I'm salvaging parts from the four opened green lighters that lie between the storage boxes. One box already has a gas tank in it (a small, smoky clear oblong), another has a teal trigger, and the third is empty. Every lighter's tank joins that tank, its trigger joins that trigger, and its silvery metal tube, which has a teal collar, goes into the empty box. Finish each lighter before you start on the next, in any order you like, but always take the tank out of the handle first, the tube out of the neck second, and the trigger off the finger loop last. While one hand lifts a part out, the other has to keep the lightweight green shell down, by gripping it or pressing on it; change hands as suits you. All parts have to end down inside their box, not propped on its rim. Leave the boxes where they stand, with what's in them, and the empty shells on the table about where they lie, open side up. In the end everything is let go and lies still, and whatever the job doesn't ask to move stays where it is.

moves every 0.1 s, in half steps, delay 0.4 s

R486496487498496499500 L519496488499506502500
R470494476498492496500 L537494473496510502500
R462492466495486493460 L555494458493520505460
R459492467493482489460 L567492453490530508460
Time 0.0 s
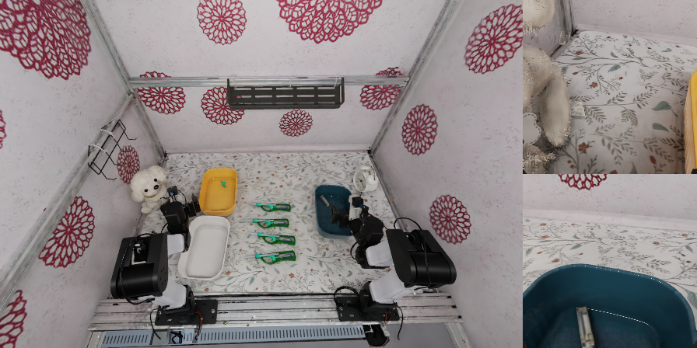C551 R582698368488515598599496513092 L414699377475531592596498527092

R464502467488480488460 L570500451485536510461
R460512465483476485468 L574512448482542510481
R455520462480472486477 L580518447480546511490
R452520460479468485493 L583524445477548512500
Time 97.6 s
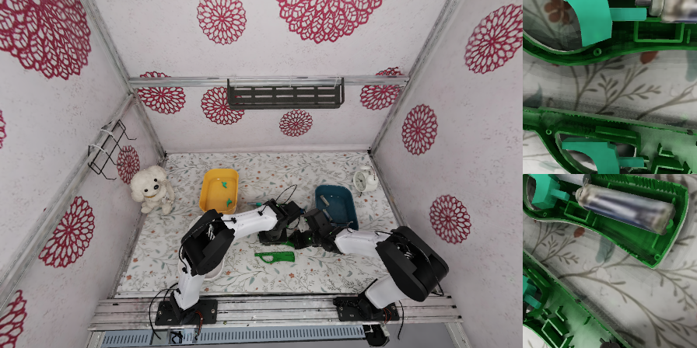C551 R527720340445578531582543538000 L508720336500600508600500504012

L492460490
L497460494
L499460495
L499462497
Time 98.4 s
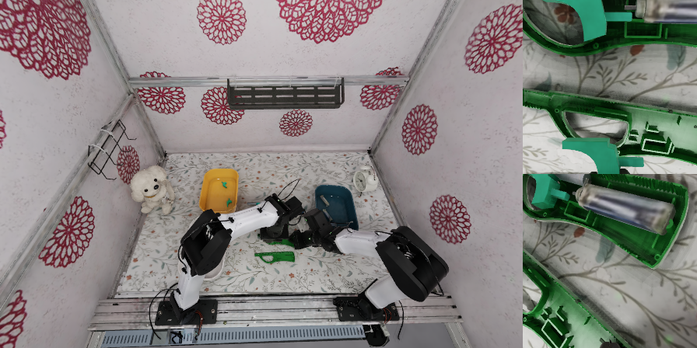C551 R527720340445578531582543538000 L508713336500600508600500504012

L502506501
L502506501
L502506501
L502506501
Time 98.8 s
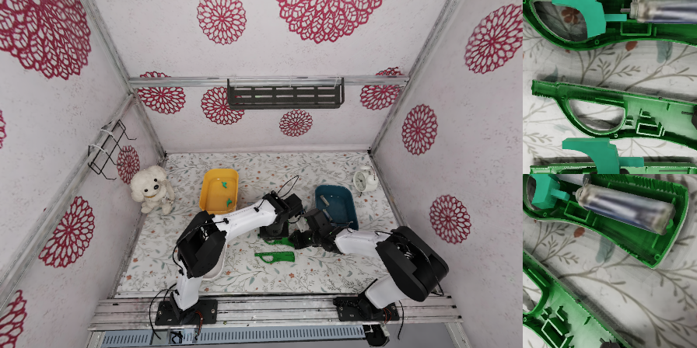C551 R527720340445578531582543538000 L508710336501600509600499504012

L502506501
L502506501
L502506501
L502506501
R494494506 L482486515498504499490
R488484512 L462468529497506501490
R487482514 L462466529497506501490
R484476519 L450452533497510501490
R479468525 L443446529497516501490
R478466526507500504500 L447448523497516501490
R478466529510502506500 L441444530497518501490
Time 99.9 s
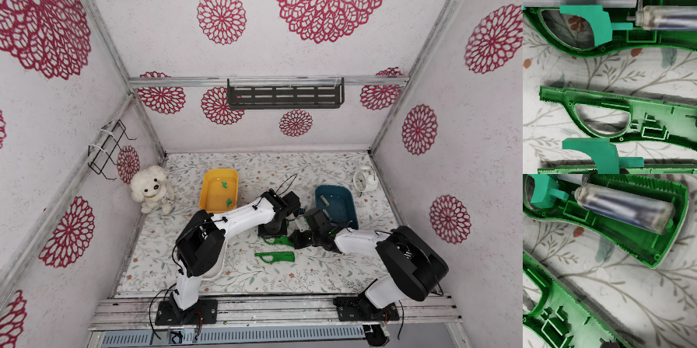C551 R527720340446579529583542537000 L505709340501600508600499504012

R478466529512500507500 L438444531497520501490
R478466529514502508500 L449456524497518501490
R476466530514502508500 L441462526496518500490
R477466531515502511500 L435464527496522500490
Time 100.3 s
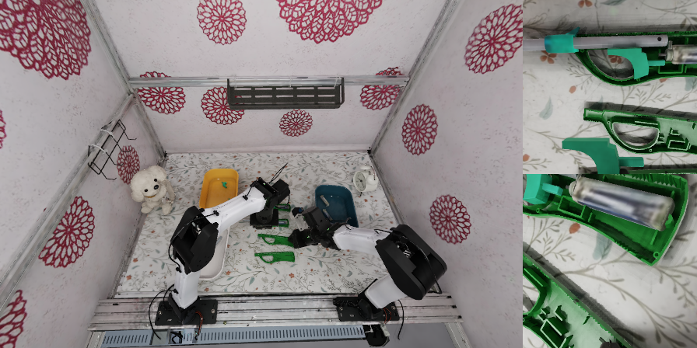C551 R527720340448582526584542535000 L498704345501600506600499499012

R477466531515502511500 L451468520497518498490
R477466531516502509500 L443472527497518501490
R479470527514500508500 L442478528496522500490
R481470528514500508500 L456482520496520500490
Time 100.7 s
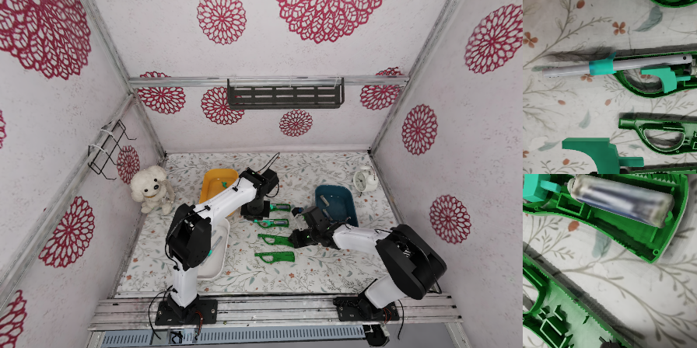C551 R527720340449582526584542535000 L490700351501600504600500492012

R484472528513502510500 L444490528495518501490
R489476523511502509500 L440500532492522502490
R493482517509502505500 L451504525492520502490
R494488510507500504500 L443510529492520502490
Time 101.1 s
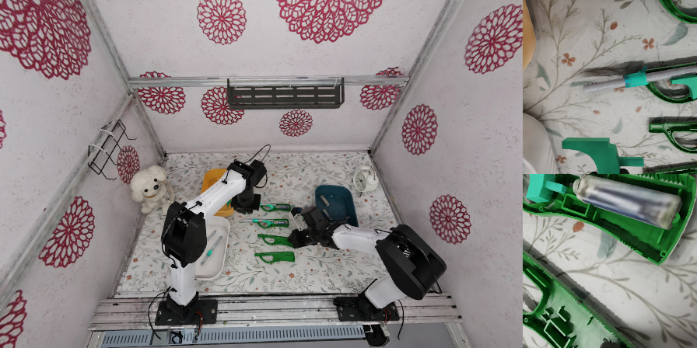C551 R526719340448582526584542536000 L481696358502600504599499486012

R496490507 L441514530492522502490
R498492503 L452512527492520502490
R500488500 L444522532492520502490
R500482500 L443530534492522502490
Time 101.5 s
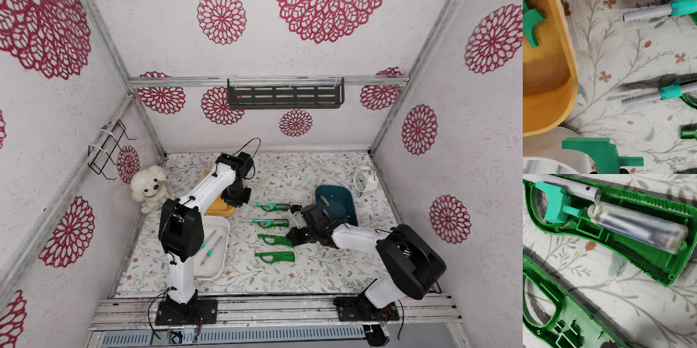C551 R524718342447579529583542537000 L472696363501600501598499479012

R500478500 L444532532493520500490
R501478498 L443544534493520500490
R504482493 L448552534495522501490
R508484491 L449560540497522501490
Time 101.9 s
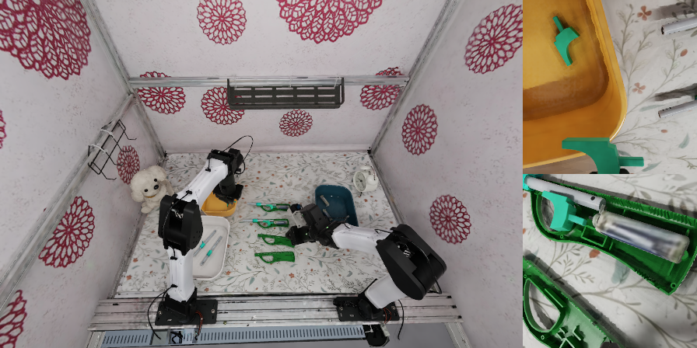C551 R524716343446578531582542538000 L464699369501600499596499471012

R508484491 L452568542498520499490
R508484491 L452572542500518500490
R507488492 L466556531500514500490
R508496491 L477552519500512500490
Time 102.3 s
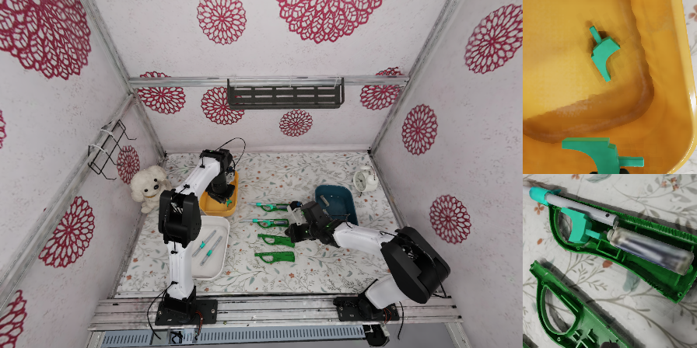C551 R523713344445577532582543538000 L455707374500600494593498464012

R507500492 L487548511500508500490
R507502492 L490538506500506500514
R507502492 L490530501499502502507
R506500494 L491520499499502502505
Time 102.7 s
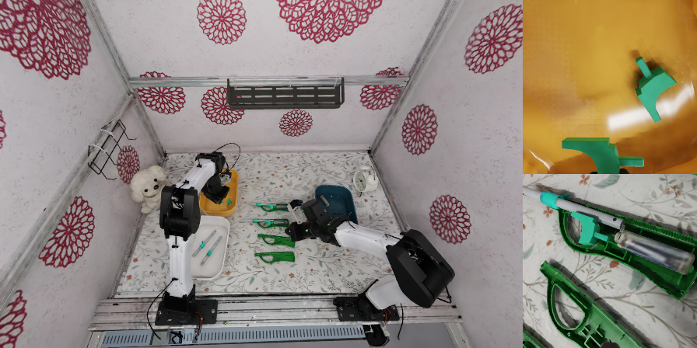C551 R523710344445577532582543538000 L449715379500600494591497458012

R505500496 L490516497
R502500497 L491514495
L491514492
L492510493
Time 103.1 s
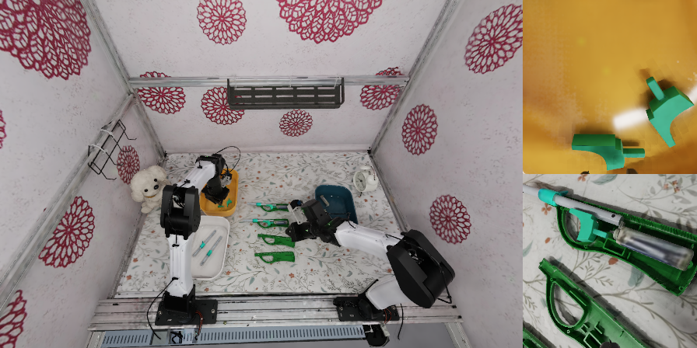C551 R524710343446578531582542538000 L449718380500600495590497457018

L493494496
L496480500
L505454496499506497500
L514428492503514495500
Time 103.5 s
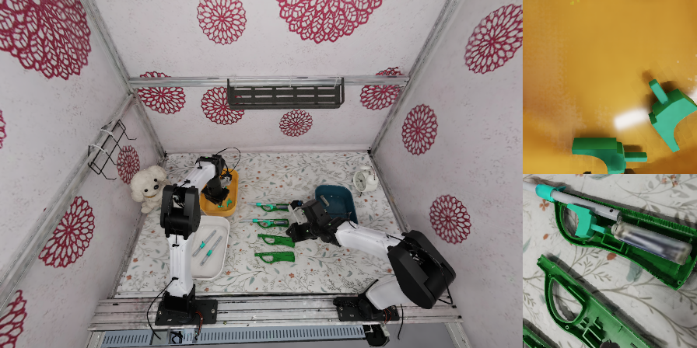C551 R524710343446579530583542537000 L448720380500600494590497456018

R499496509507486500500 L529414487506526490500
R499492518514472499500 L543404479509536484500
R498492524522462499522 L557402473514544480515
R495502520523454497522 L574404472517548475515
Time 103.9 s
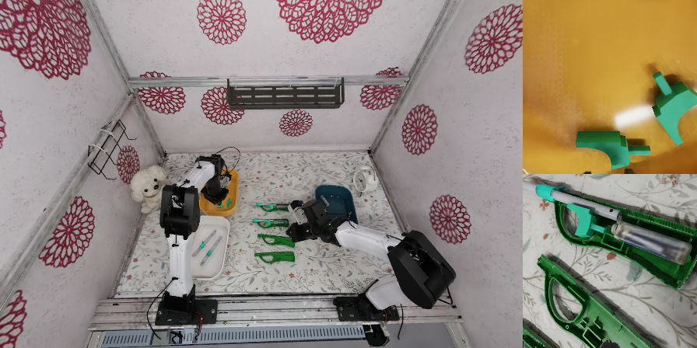C551 R524710343446579530583542537000 L448717380500600494589498454018

R494518510521450496516 L585422466517552475509
R493524508519448495500 L586444460512552475500
R493522505521448496500 L583462461512550475500
R491520507523446497500 L585468466514550471500
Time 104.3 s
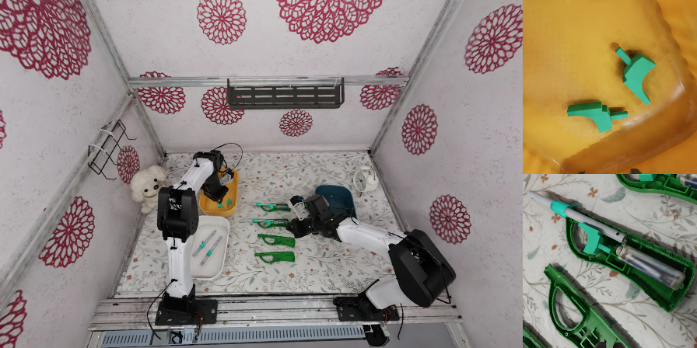C551 R524707348441575531577538552021 L452708378504600498580495440033

R493520505523446497500 L585470469517550471500
R495522504523446497500 L590468474520550470500
R495524501521446496500 L591472475522550471500
R496526500521446496500 L591478475521550468500
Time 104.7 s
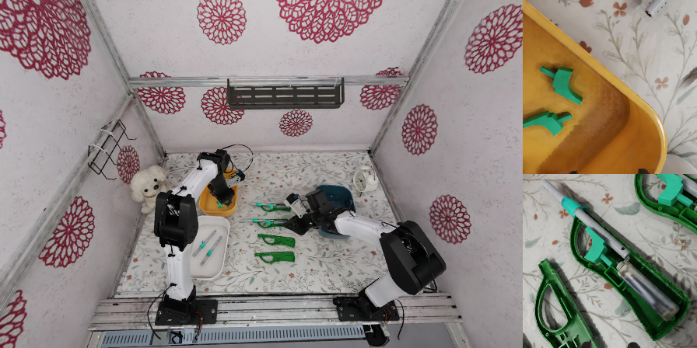C551 R524708351436573526563530572021 L462705371512599498562490422033

R496526500520446498500 L590488474521550468500
R498528499518448497500 L588496477521550468500
R498526492510462499500 L570488488518538473500
R497526489506466497500 L562492492517532475500
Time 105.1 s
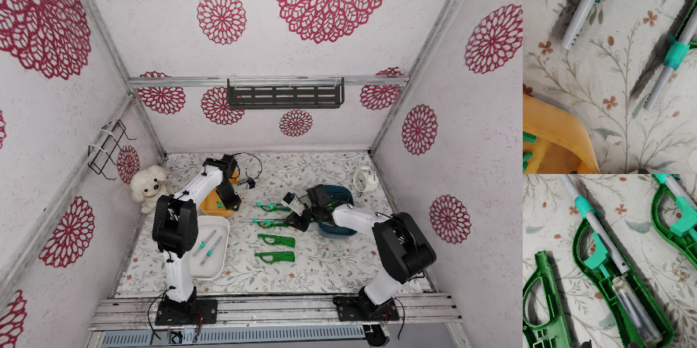C551 R523709355432570520544518588021 L472706366521598498541489410033

R497526485504468498500 L553494496517528475500
R499526490504470498500 L549502492513528478500
R502526489501474498500 L547496491513526478500
R502526485496482500500 L543486497514520480500
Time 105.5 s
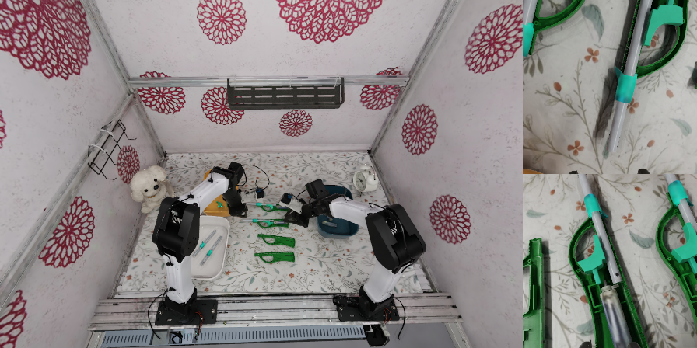C551 R523709357429569514526507596021 L480710363529596497522490403033

R500526484496482500500 L539488497510514483500
R499526486496482500500 L534486497509512484500
R499526490496482500500 L533488496506510485500
R499526490496482500500 L532492493505510487500
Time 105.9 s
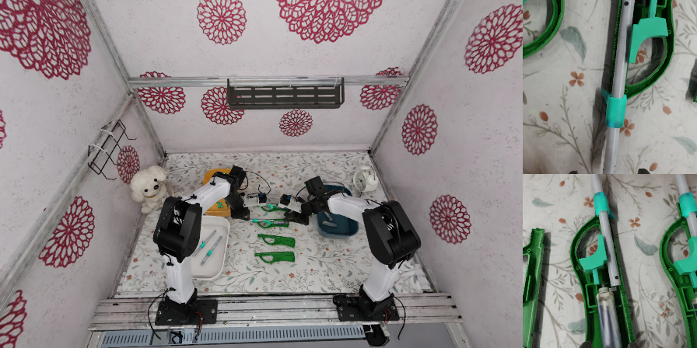C551 R523710359428569511515500599021 L483714362533594497512493401033

R500528488496482500500 L532494493505510487500
R501528487496482500500 L532496493505510487500
R500526484492486498500 L529492494503508488500
R501524482489490498500 L528488496503506488500
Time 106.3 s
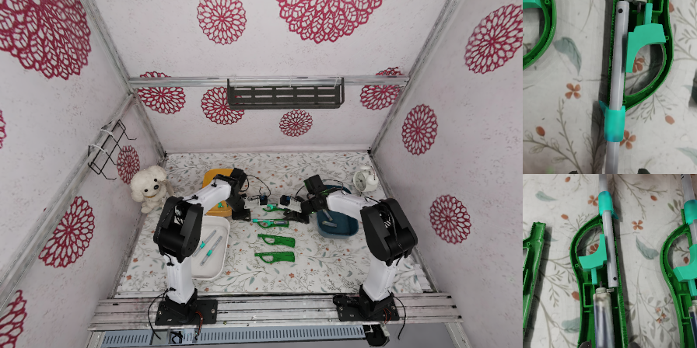C551 R523710360428569508507496600021 L484716362535594498509495401033

R500524479488494500500 L526486495502506489500
R500526479487496499500 L525486494502504489500
R501526478487498499500 L524486491499504490500
R500526479487498499500 L524486491499504490500
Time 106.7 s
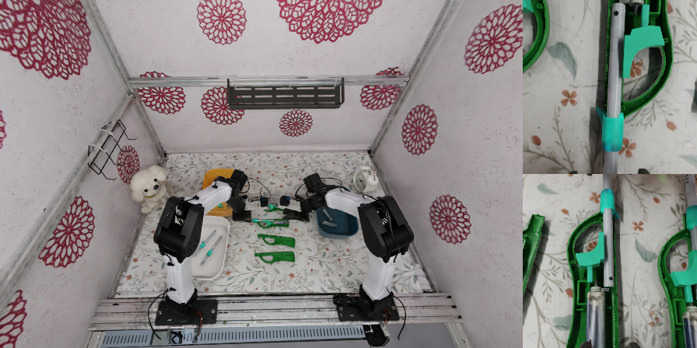C551 R523711361428569506501492600021 L485717362535593499507496400033

R502524480487498499500 L520486493501504491500
R502518485488498500500 L514488496501502494500
R501510487493498500500 L507490500
R501502494 L502492501
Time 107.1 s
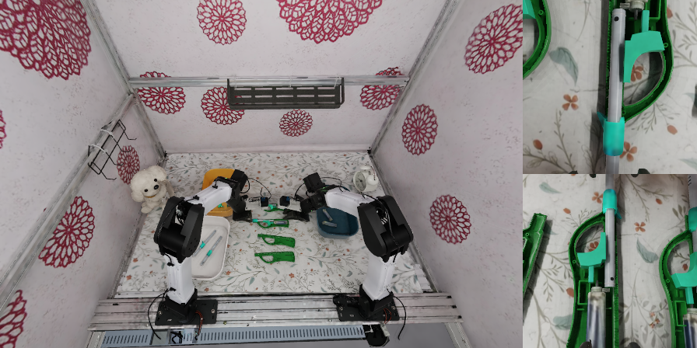C551 R523711361428569505500494600021 L486717361537593498506496400033

L502492501
L499492502
L499494502
L499496502
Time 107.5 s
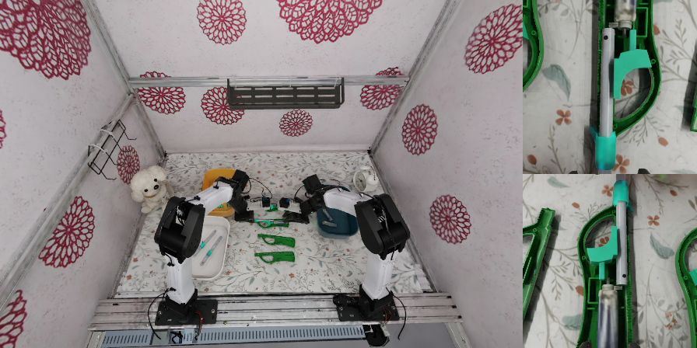C551 R523713359428569501499498600021 L488716361539592497504495400033

hold
hold
hold
R503508499 L502512501
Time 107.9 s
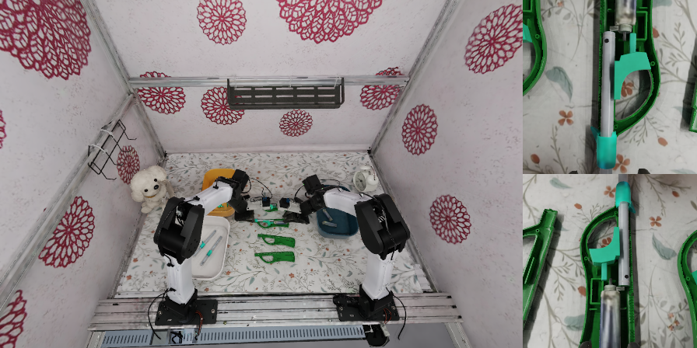C551 R523713359428569501499498600021 L488715361540592498504496400033

R505516499 L506524501500502500500
R504520500 L507532500
R503522502 L506538501
R500518504 L503538502
R497514505 L502538501
R497508505 L500538500
R497506505 L499538497494500503500
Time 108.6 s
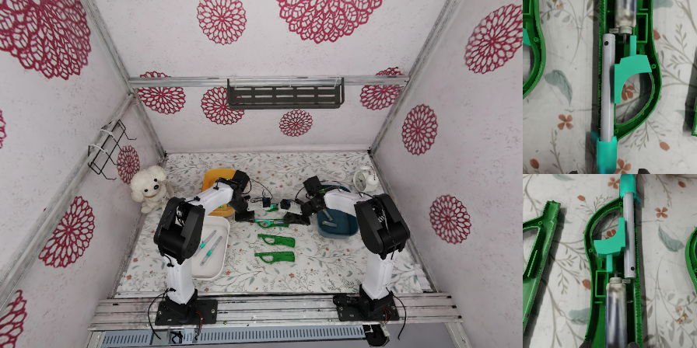C551 R524716358428569500499500600021 L489717361540591499504498400033

R498504503 L499534497494500503500
R498504503 L499532497494500503500
R498504503 L499530497494500503500
R498504503 L498528496494500503500
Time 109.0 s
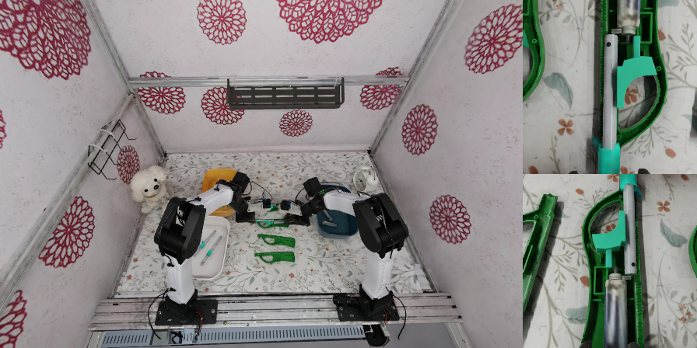C551 R524717358428569500499499600021 L489718361541591500504499400033

R499508502 L499528495494500503500
R499512502 L499528495494500503500
R500512500 L499524495494500503500
R500512500 L499514497
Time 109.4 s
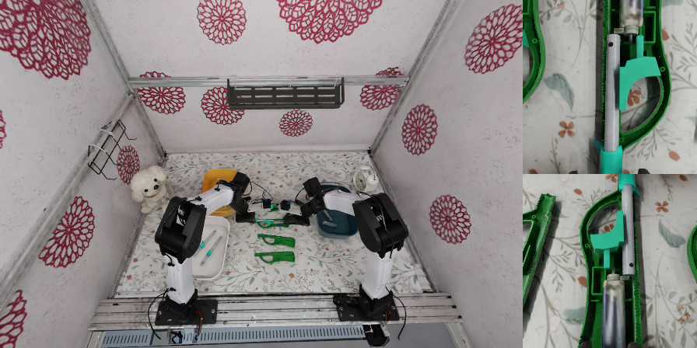C551 R524717358428569500499499600021 L489719362541591501504499400033

R498508499 L500504500
R499506502
R499504502503502499495 L499498502500500500475
R500504500501502498495 L499498502500500500475
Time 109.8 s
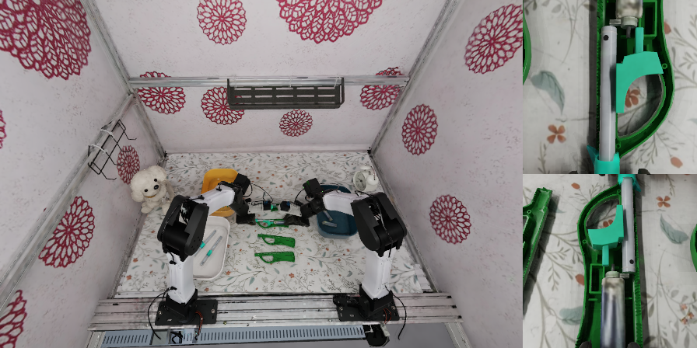C551 R524719358428569500499499600021 L489723361540592498503496400033

L499498502500500500487
hold
hold
hold
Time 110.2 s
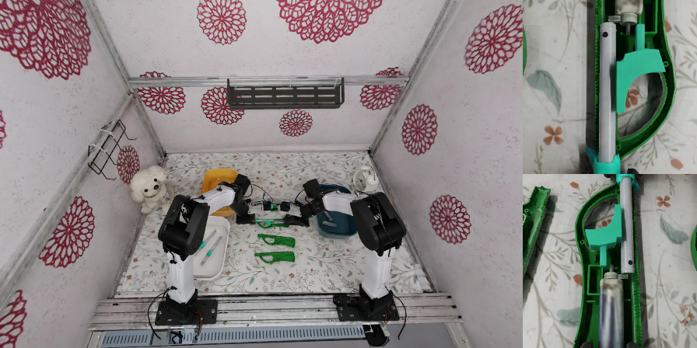C551 R524720359427568501499498600017 L489723361540592498503496400012

R503502499499502497490 L499498502500500500505
R503502499499502497490
R503502499499500497493
R503502499499500497493
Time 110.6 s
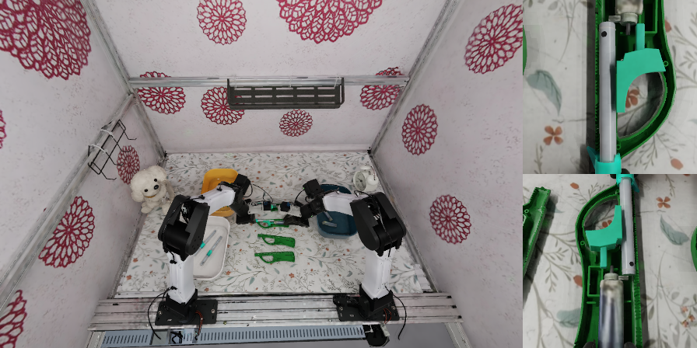C551 R524720359427568501499498600017 L489723361540592498503496400012

R502502501501500498493
R503498502
R505494503
R507482504
R510472503
R511462504
R513456505
R508452510
R506450510
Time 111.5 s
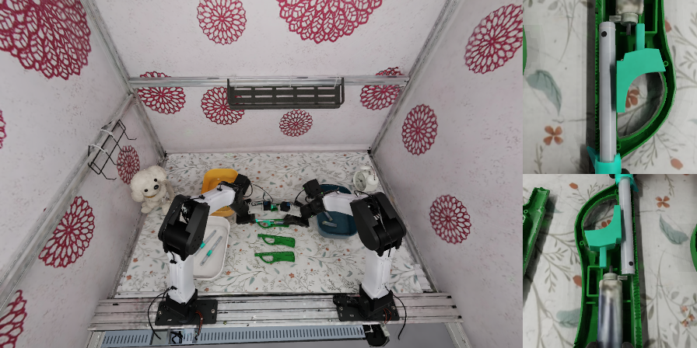C551 R524719359427569501500498600014 L489723361540592497503496400012

R505450512505500503490
R505448512507500504490 L498502499
R505446515506500506490 L496504500
R504450514508498507490 L496502500
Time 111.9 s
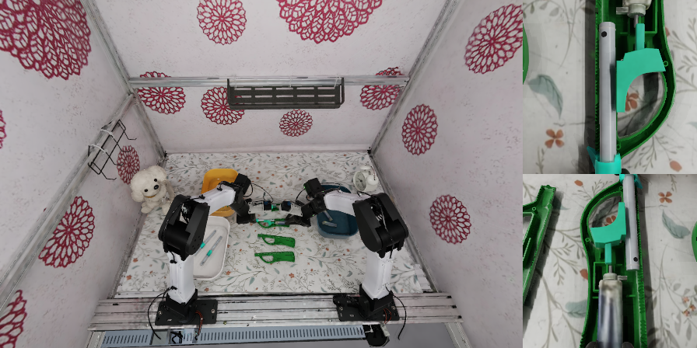C551 R525717358429570500500500600014 L490722361541591497503496400012

R496454514508498507490
R493460512508496510490
R493462512508496510490
R492460514510496511490
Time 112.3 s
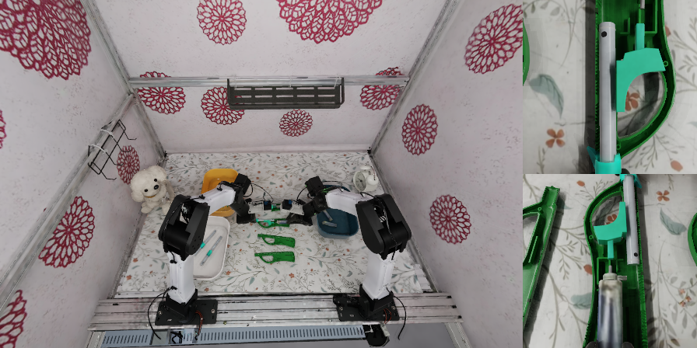C551 R527715358430572500501501600014 L490722361540592498503496400012

R491460516510498511490
R490464513508498510490
R491474507505498507490
R493486500501498505490
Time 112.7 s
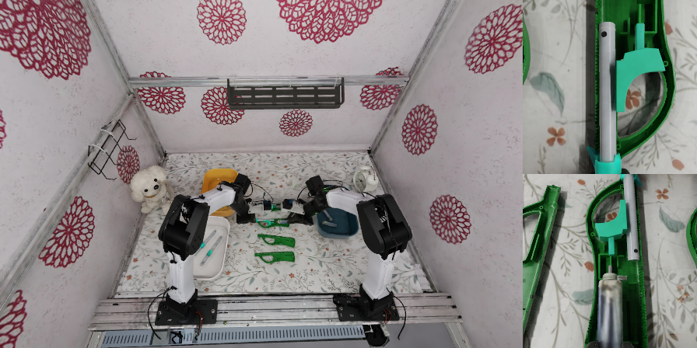C551 R527715358431572500501501600014 L490722361540592498503496400012

R497498498
hold
hold
hold
